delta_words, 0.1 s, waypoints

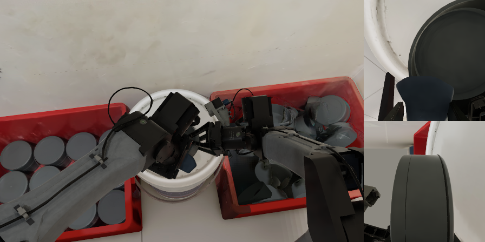R 25 632 249, -94 33 5, 33 94 7, 43. L -14 610 198, 20 97 16, 42 -24 88, 47. Camera 718, 0 90 44, 100 0 0

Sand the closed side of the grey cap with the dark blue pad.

R left 1 up 3 near 2 tipleft 1 close 43 L right 3 away 1 tipnear 1 tipright 1 close 42
